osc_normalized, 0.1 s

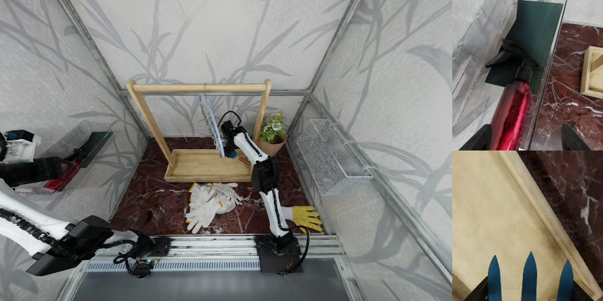R 493 -77 128, 29 14 -95, 81 -56 17, 64. L 195 506 416, 65 23 -73, 26 -96 -8, 62. Camera -48 -58 798, 63 -1 -77, -1 -100 0

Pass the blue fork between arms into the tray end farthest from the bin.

[0.010, 0.006, -0.064, -0.001, 0.033, -0.020, 0.50, 0.004, -0.007, -0.003, -0.003, 0.001, -0.003, -0.38]
